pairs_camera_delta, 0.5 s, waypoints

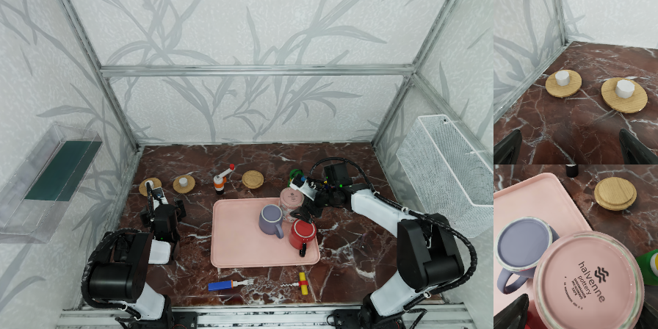R 184 140 907, -63 25 74, 45 -66 60, 95. L -312 145 924, -42 -44 79, 90 -27 33, 96. Camera 889, 0 -64 -77

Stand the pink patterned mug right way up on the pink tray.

R: position x=-15 y=-13 z=+14 rotation rx=+3.1 ry=+4.3 rz=+5.2
